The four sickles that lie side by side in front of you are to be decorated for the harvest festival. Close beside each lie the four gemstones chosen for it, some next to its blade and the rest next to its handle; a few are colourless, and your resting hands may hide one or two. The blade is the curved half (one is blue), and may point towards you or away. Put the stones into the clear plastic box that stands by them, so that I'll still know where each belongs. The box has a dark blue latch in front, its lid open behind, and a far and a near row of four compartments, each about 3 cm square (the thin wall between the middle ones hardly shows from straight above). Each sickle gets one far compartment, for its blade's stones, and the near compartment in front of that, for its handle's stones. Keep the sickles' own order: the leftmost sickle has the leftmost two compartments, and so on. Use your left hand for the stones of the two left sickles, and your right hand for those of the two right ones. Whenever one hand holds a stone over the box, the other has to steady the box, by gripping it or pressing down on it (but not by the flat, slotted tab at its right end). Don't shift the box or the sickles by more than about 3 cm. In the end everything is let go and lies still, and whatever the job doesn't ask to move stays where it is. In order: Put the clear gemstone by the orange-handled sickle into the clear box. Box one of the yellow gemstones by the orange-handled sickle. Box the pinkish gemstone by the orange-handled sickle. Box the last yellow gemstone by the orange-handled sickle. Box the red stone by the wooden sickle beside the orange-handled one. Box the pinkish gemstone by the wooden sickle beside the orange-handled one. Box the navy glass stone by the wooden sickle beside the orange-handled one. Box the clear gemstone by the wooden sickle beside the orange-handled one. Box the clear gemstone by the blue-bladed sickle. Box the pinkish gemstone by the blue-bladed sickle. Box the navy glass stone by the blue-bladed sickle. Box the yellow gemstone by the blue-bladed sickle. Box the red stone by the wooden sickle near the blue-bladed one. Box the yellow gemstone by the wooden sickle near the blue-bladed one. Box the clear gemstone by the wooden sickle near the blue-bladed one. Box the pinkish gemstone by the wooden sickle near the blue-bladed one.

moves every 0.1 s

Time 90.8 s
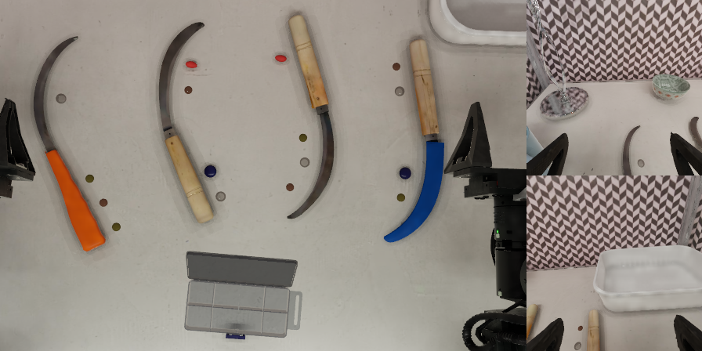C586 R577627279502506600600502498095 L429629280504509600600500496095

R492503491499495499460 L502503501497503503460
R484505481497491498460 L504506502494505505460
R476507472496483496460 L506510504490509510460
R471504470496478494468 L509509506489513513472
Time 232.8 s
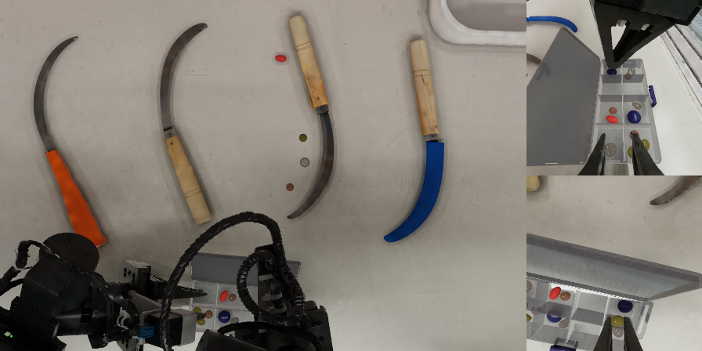C586 R513658222496596528598499518010 L490660220588547495493503400024

hold
hold
hold
hold
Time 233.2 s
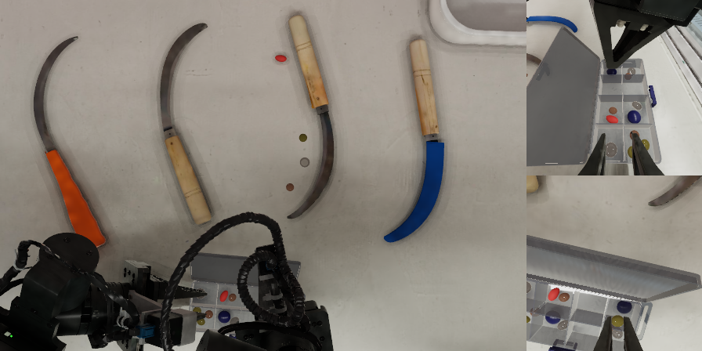C586 R513658222496596529598499518010 L490660220588547495493503400024

R500499499499500500516
R499499500499500500516
R499499500499500500511
hold
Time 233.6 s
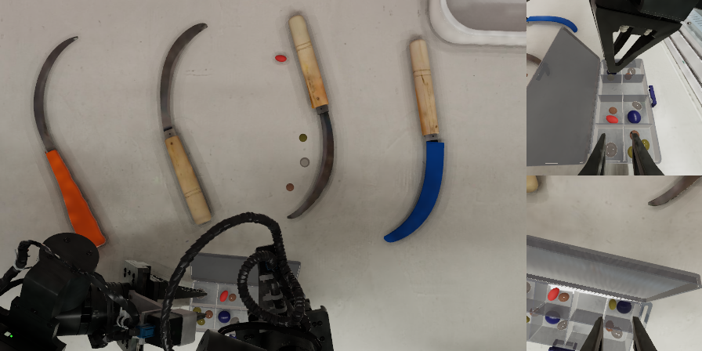C586 R513658222496596529598499518025 L490660220588547495493503400024

hold
hold
R499487500
R498474500
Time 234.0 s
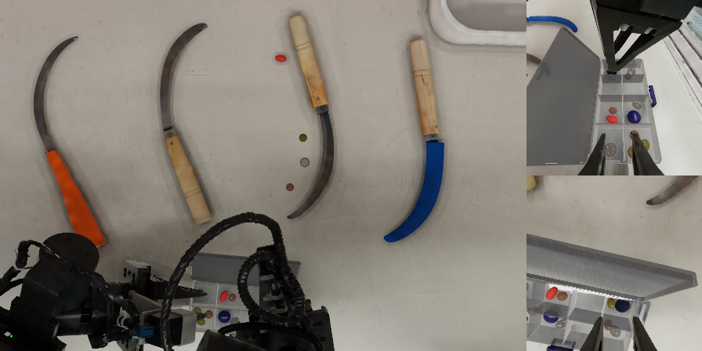C586 R513658222497596528598498518025 L490660220588547495493503400024

R498463505500497501500
R499456509501494502500
R502457521500489502500
R504461531500486501500
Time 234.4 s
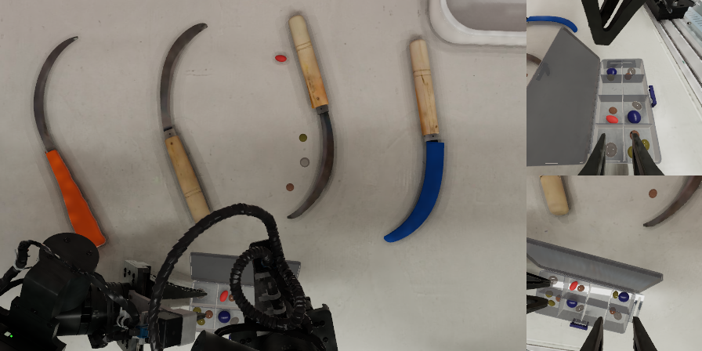C586 R511647224494595529598499522025 L490660220588547495493503400024

R505469538500483500500
R503475538500480500500
R500481537500478501500
R498486538500478501500
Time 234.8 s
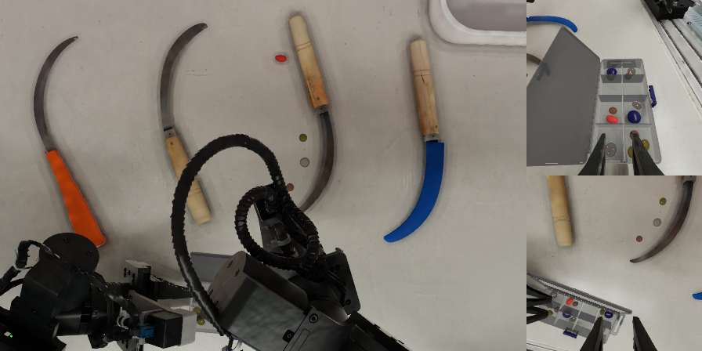C586 R514638240490595529594500535025 L490660220588547495493503400024

R496493540499477501500
R495498541499477501500
R495501542500477502500
R493501543501477503500
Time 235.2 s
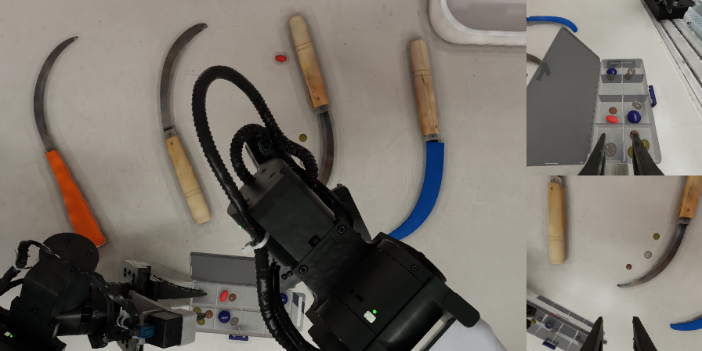C586 R515639253487596525587499550025 L490660220588547495493503400024

R492502544502477504500
R490503546502477504500
R491505546502477505500
R491506545502477505500
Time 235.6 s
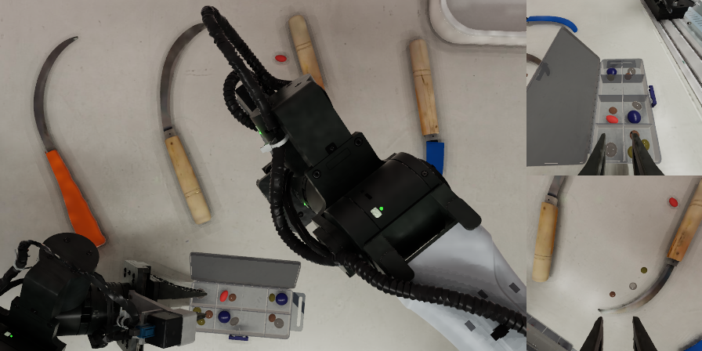C586 R515641265483596522578500562025 L490660220588547495493503400024

R492507544502478505500
R492508544502478505500
R492510543502478505500
R494512541501478504500
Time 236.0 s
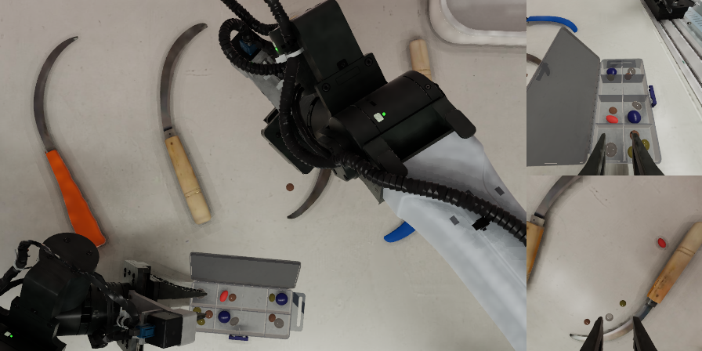C586 R514645282477595519565500576025 L490660220588547495493503400024

R496514539501478504500
R497516538500478504500
R497518534500478504500
R497519532500479504500
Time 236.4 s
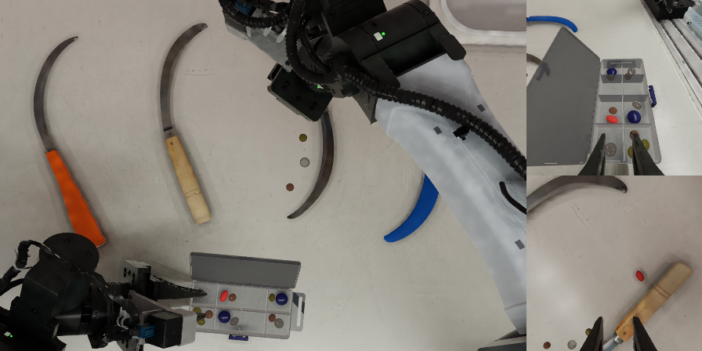C586 R514650294473595517552500585025 L490660220588547495493503400024

R497520524499479504500
R497519519499479504500
R497517513499479504500
R498517509498479504500
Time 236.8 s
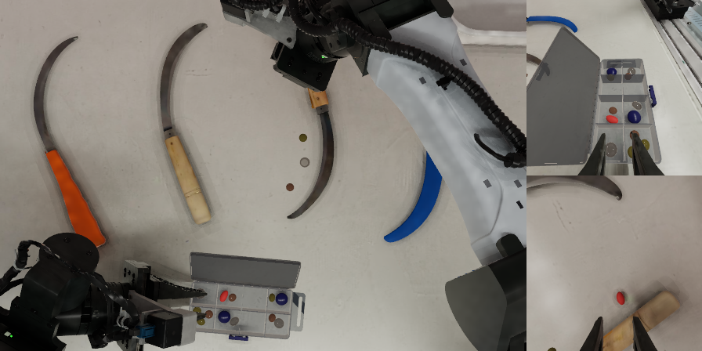C586 R514657303470595512535500594025 L490660220588547495493503400024

R498515504498482504500
R498515501498486504500
R499514497498490504500
R497512499498493504500
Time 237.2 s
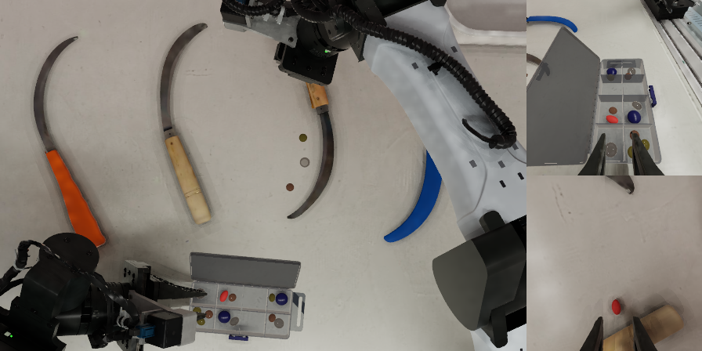C586 R514660304468595507524500597025 L490660220588547495493503400024

R497508500499496504500
R498508500498497504500
R498506501498498504500
R498506501498498504500
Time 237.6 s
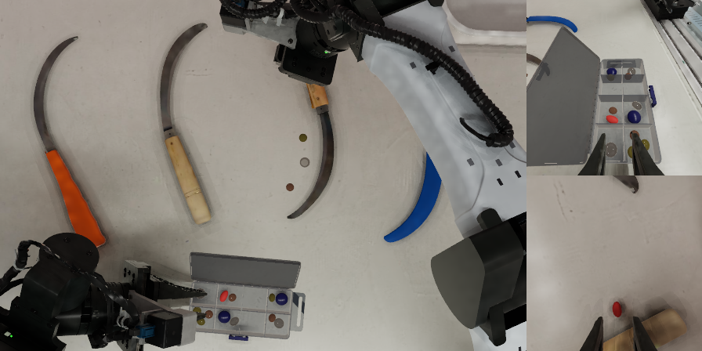C586 R514661304468595507522500598025 L490660220588547495493503400024

R498506501499498504500
R498504500499498504500
R498503500499499504500
R499507500
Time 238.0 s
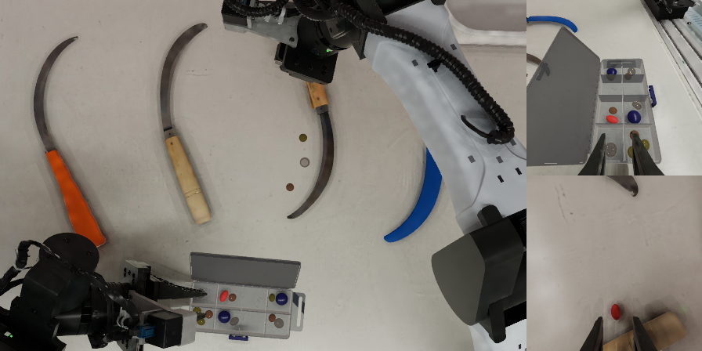C586 R513662304465594506521501598025 L490660220588547495493503400024

R499511499
R500514498
R500514497
R500510498
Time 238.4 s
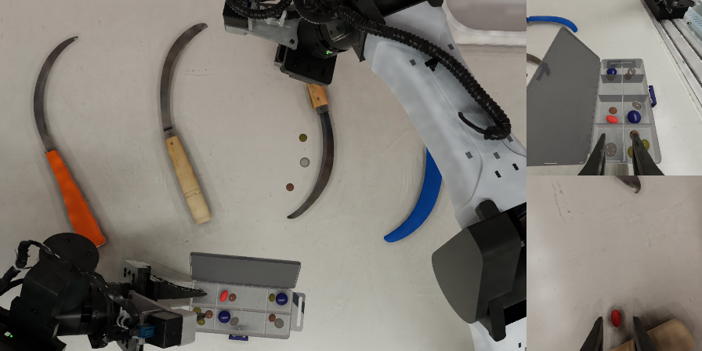C586 R513664304464593506521502598025 L490660220588547495493503400024

R500506499
R500505499
R501505498
R501505498
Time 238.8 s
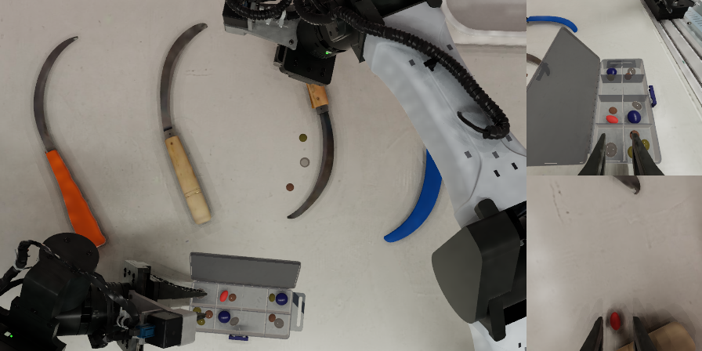C586 R513664304464593506521502598025 L490660220588547495493503400024

R501504498
R502504498
R502503498
R502503498
R502503498
R502503498
R502503498
R503503498
R502502498
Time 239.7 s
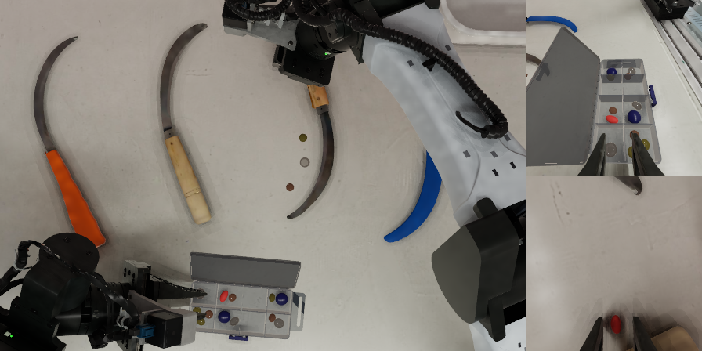C586 R512665304463593506521502598025 L490660220588547495493503400024

R502502499
hold
hold
R501500499500500499481
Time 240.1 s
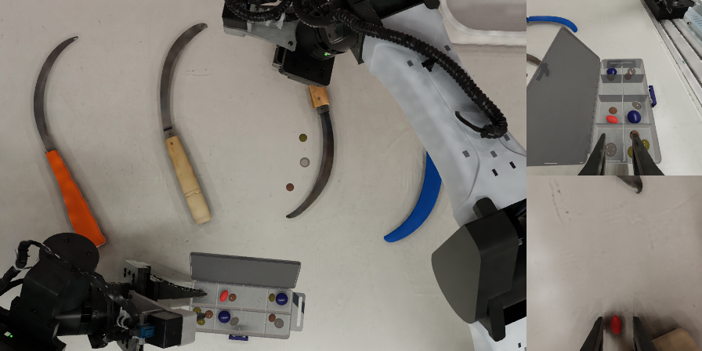C586 R513665304464593506521502598020 L490660220588547495493503400024

R501500499500500499481
R500499499499500500492
hold
hold
hold
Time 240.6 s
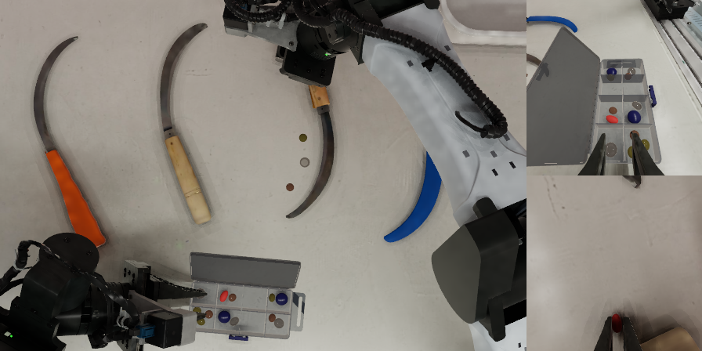C586 R513666304465593506521501598009 L490660220588547495493503400024

R499493498499501500500
R498487498500502501500
R497476491501506501500
R496464484501510501500
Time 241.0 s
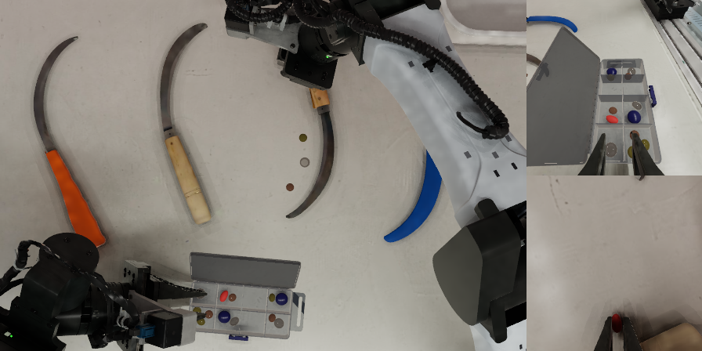C586 R515665302467594504524505597009 L490660220588547495493503400024

R495457473501513501500
R489449472505514502500
R484446474508514503500
R482446478511515505500
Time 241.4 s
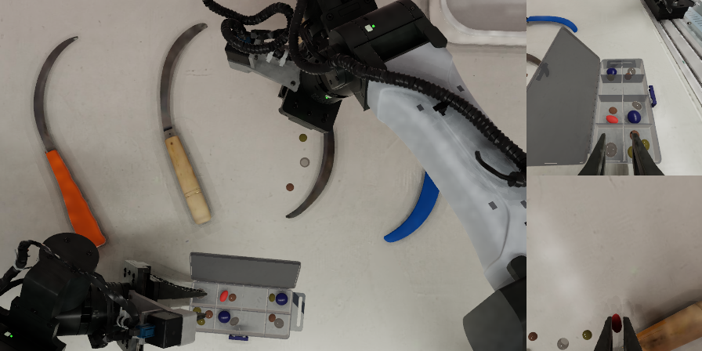C586 R516661288472596500534510593009 L490660220588547495493503400024

R483452480511516505500
R485458479510516505500
R485461479510517505500
R484462477510517506500
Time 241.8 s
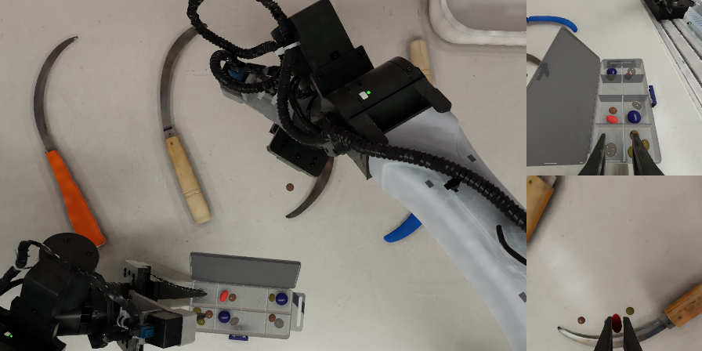C586 R514654276476597505546507588009 L490660220588547495493503400024

R484462476510517506500
R484462476510517506500
R484464476510517506500
R485467474509517506500
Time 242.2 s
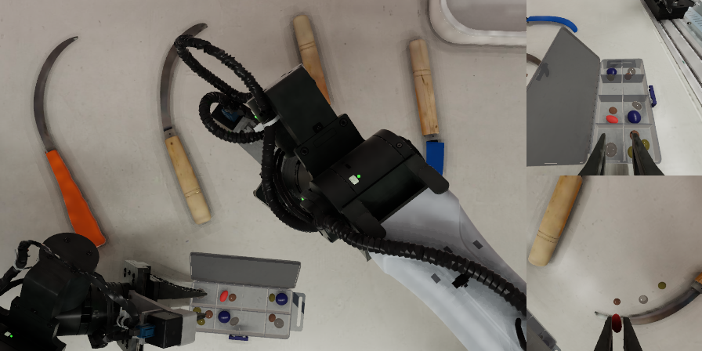C586 R512648262480597510560504580009 L490660220588547495493503400024

R486469473509517506500
R486471472508518507500
R486472472508518507500
R486474472508518507500
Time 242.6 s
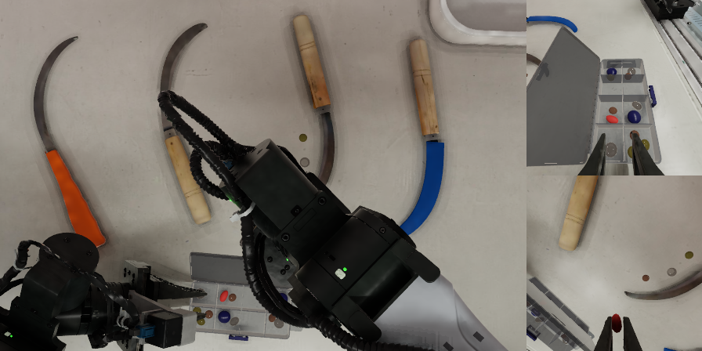C586 R510645249483598514570502572009 L490660220588547495493503400024

R487477471508518507500
R488480469507518507500
R489484468507519507500
R489487469507519507500
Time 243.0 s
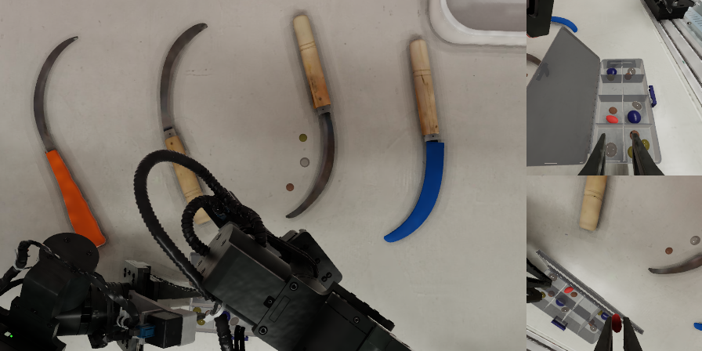C586 R508644236487598518578499562009 L490660220588547495493503400024

R489491469506519507500
R489494470506520507500
R490498473506520507500
R490500475506520508500
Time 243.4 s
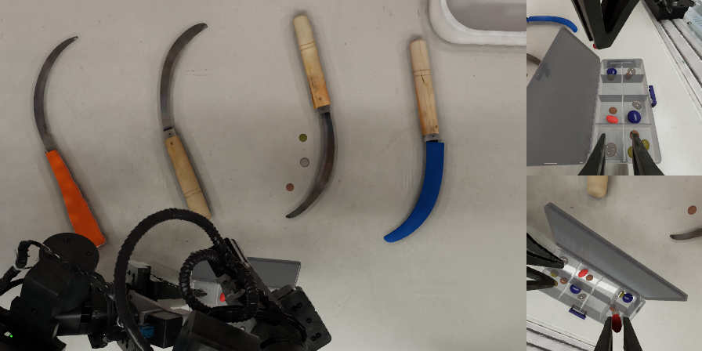C586 R508648223493598521586496551009 L490660220588547495493503400024

R490502482506520508500
R488503488506520509500
R487504495506519509500
R488507498505519508500
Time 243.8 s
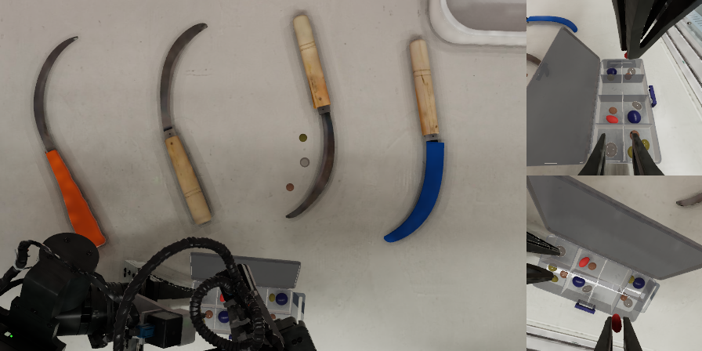C586 R508652216497597523593495536009 L490660220588547495493503400024

R489508500505518507500
R489506502505517507500
R489503503505513507500
R489502504505509507500
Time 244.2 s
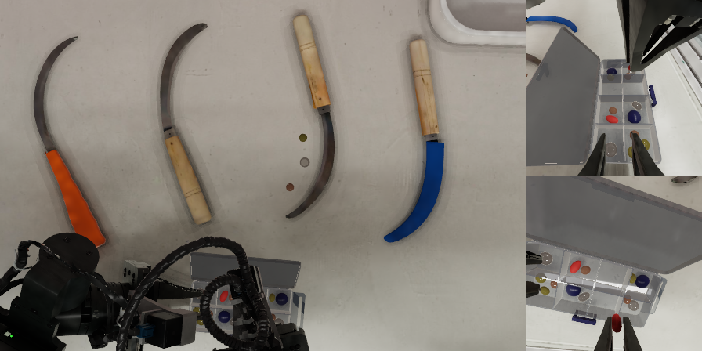C586 R508656215501597525597493522009 L490660220588547495493503400024

R489499505504505507500
R489497505504503507500
R489495505504502507500
R490494505504501506500
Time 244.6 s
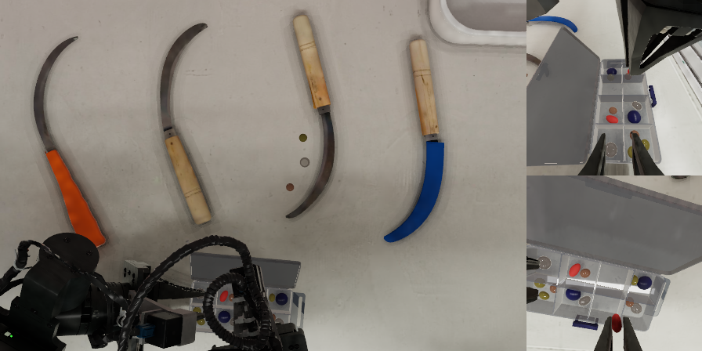C586 R508657215501597525598494520009 L490660220588547495493503400024

R491498504504501506500
R491500504504501506500
R492503504504501505500
R492504503503500505500
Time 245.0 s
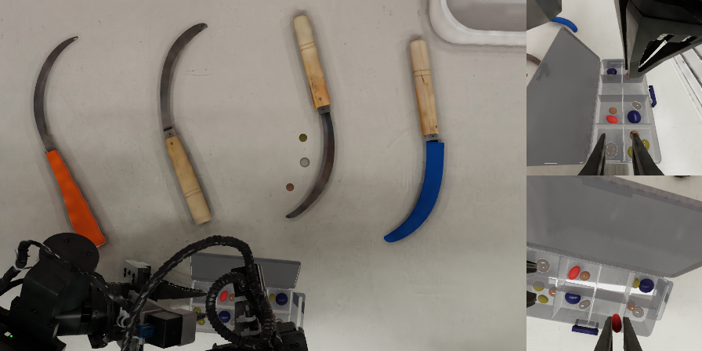C586 R507658216500597526598495519009 L490660220588547495493503400024

R491502503503500504500
R492499503503500504500
R491496503503500504500
R492495503503500505500
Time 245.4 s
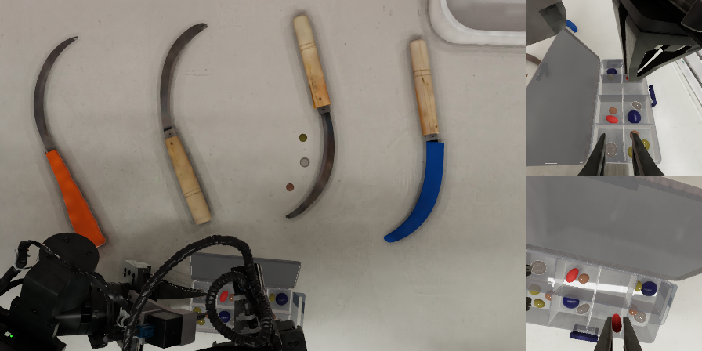C586 R507660216500597526598495519009 L490660220588547495493503400024

R492495503503500504500
R492495503503500504500
R494495502502500504500
R495495502502500503500
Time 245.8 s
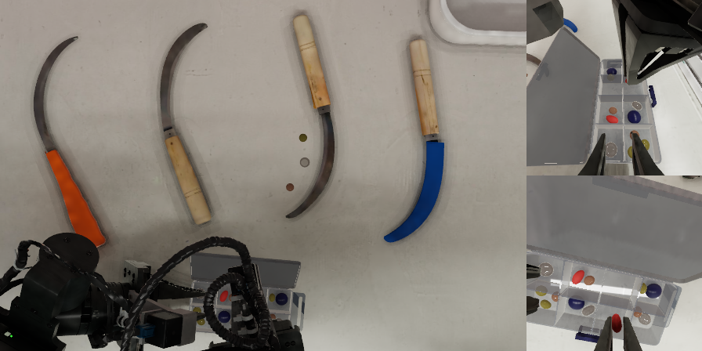C586 R506660216498596527598497519009 L490660220588547495493503400024

R497496501
R498496500
R499497500
R500497500
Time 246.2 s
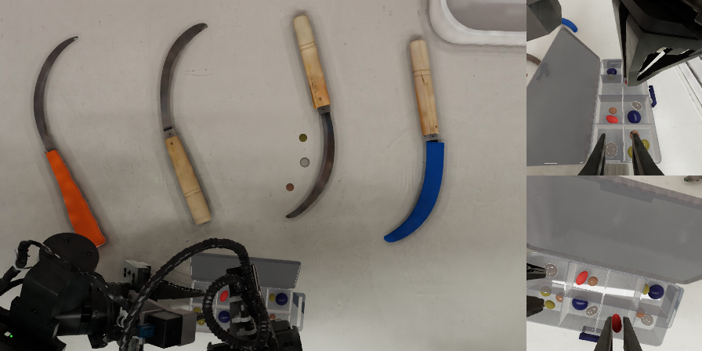C586 R505659216497596528598498519009 L490660220588547495493503400024

R500497500
hold
hold
hold
hold
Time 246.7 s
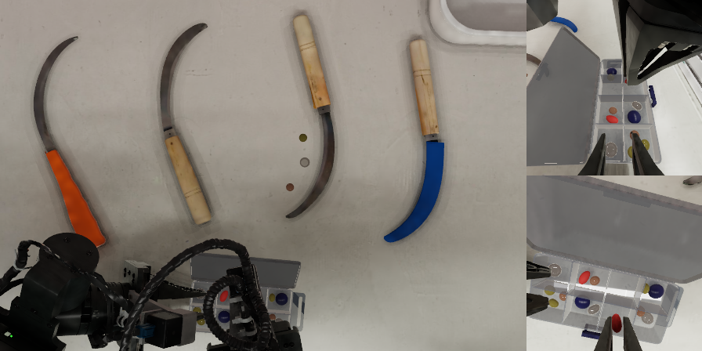C586 R505658217496596529598499519009 L490660220588547495493503400024

R501501500499500500517
R501500500499500500517
R508488500500500500511
R514475500
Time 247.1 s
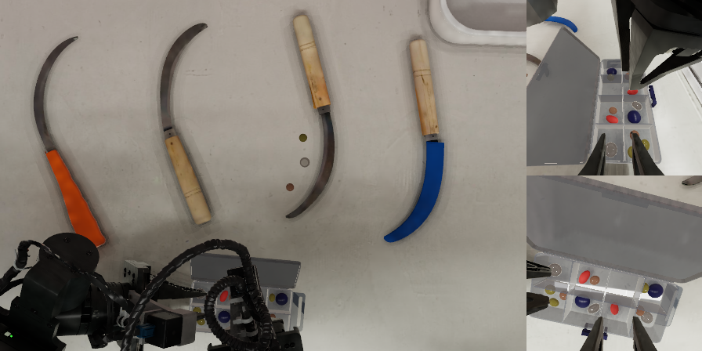C586 R506657216495596529598500519025 L490660220588547495493503400024

R515468509499496499500
R515468518498493497500
R513469532496487495500
R510466539495482495500
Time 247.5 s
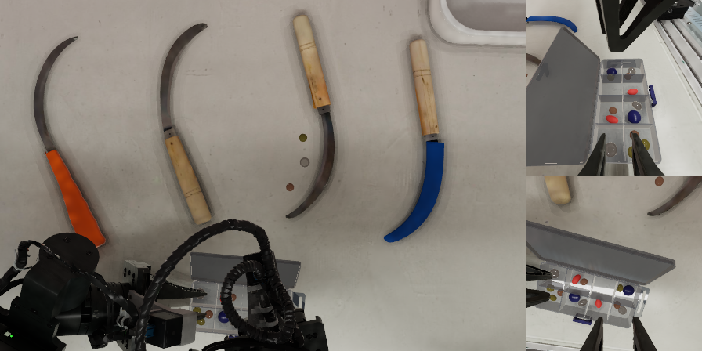C586 R511647223496596528597497522025 L490660220588547495493503400024

R508468539494478496500
R507473536493475496500
R507484533492473495500
R507492534492472495500
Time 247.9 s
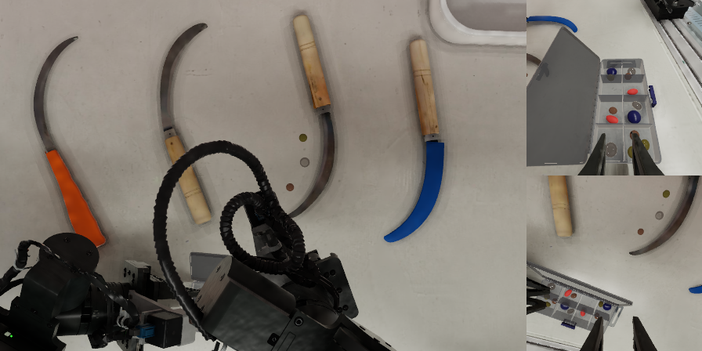C586 R514638237494597525592496539025 L490660220588547495493503400024

R506503535491472494500
R505510536491472495500
R504514536491473496500
R503515536492473497500
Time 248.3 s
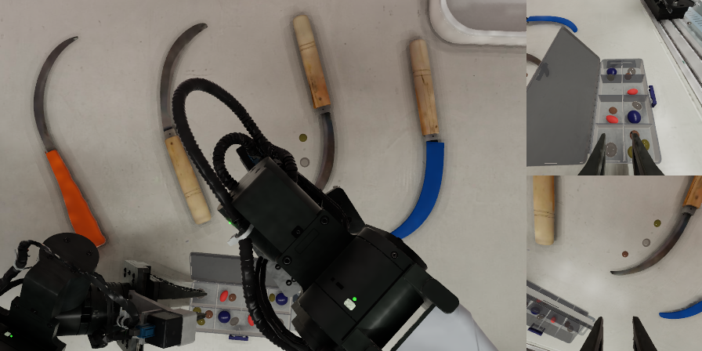C586 R518640250497598517582493557025 L490660220588547495493503400024

R502517537493473498500
R501518537493473498500
R501521536493473499500
R501522536492474499500
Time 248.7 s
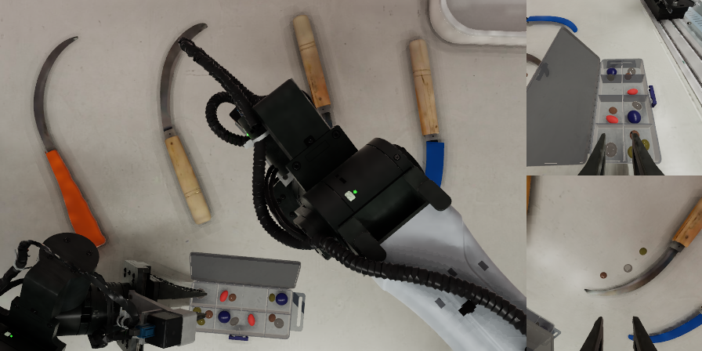C586 R520645261498599513569492572025 L490660220588547495493503400024

R502525533492474499500
R502526531492474499500
R501526524492475499500
R500526519492475499500
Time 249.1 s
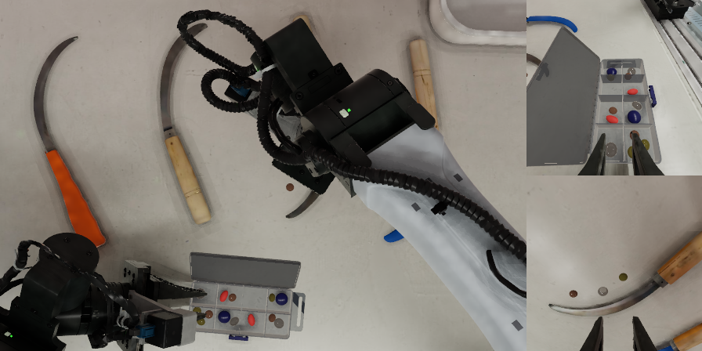C586 R522653273500600507550494587025 L490660220588547495493503400024

R499524513492475499500
R499523509491476499500
R499521505492480500500
R499519503492484501500
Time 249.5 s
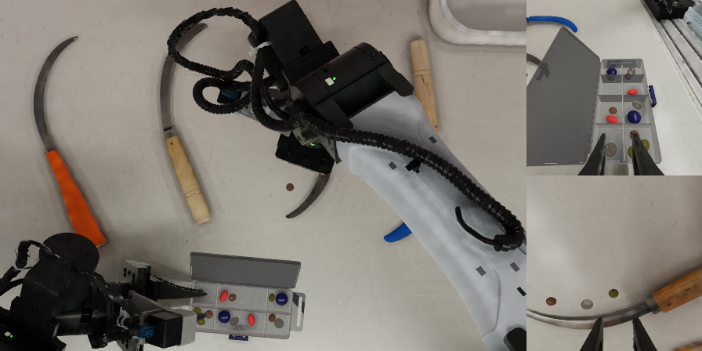C586 R522658276503600503531496595025 L490660220588547495493503400024

R499518500493490502500
R498517500494494502500
R498514500495496503500
R497512500496497503500
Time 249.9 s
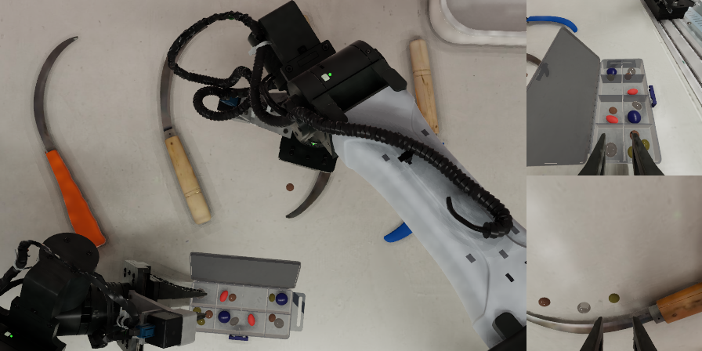C586 R522660276504600502525498597025 L490660220588547495493503400024

R497511500496498503500
R497511500496499503500
R498511499495499503500
R498511499495499503500
